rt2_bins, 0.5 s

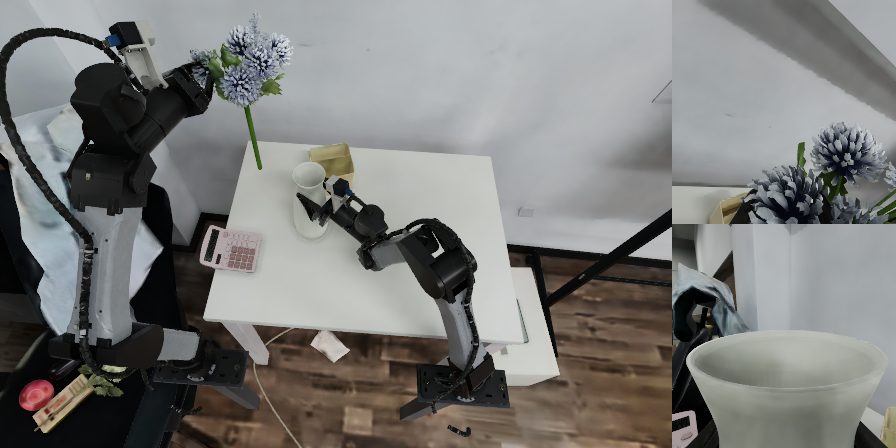R 407 86 189, 53 82 23, 84 -54 -1, 69. L 360 236 561, 94 -35 0, -30 -80 53, 34. Camera -161 -5 965, 52 2 -86, 7 -100 2

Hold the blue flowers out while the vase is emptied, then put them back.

0 128 128 128 128 128 128 177 121 141 131 129 127 134 255
